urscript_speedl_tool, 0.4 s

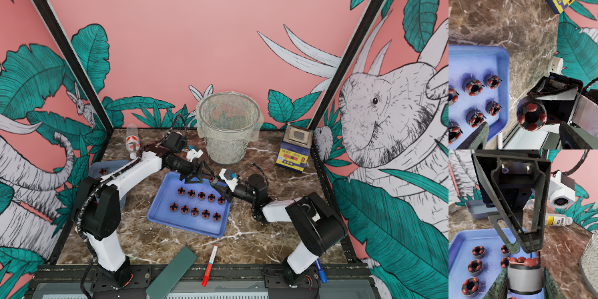R -7 746 440, -88 14 45, 44 -6 89, 34. L -46 729 448, 79 62 -4, 61 -79 -7, 70. Camera 900, 3 77 63, 100 -4 0

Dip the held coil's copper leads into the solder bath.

speedl(in_tool([0.037, 0.000, 0.036, 0.00, 0.01, 0.01]), a=5) # right
rq_move(192) # right
speedl(in_tool([0.000, 0.000, 0.000, 0.00, 0.00, 0.00]), a=5) # left
rq_move(58) # left
